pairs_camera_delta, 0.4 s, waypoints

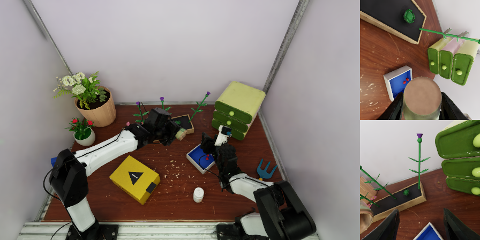R 141 74 857, -20 -62 76, 91 18 38, 62. L -13 55 845, 55 2 83, 49 -81 -30, 51. Camera 877, -2 -64 -77

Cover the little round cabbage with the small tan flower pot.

R: position x=+44 y=-15 z=+30 rotation rx=-2.9 ry=+14.8 rz=+1.0 grip=-12 | L: position x=+3 y=-2 z=+31 rotation rx=+10.8 ry=-10.0 rz=+5.8 grip=-5
